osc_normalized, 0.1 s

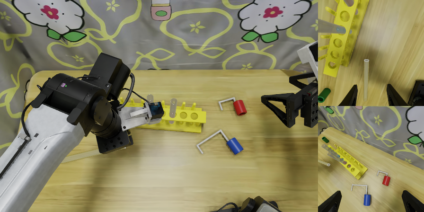R 257 -302 271, 64 43 -64, 43 -89 -16, 95. L 242 54 169, 2 -17 -99, -99 -14 0, 47. Camera 76 -9 712, 39 -6 -92, -15 -99 0

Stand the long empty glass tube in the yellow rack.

[0.000, 0.000, 0.000, 0.000, 0.000, 0.000, -1.00, -0.012, 0.035, -0.036, 0.041, -0.005, -0.011, -0.01]
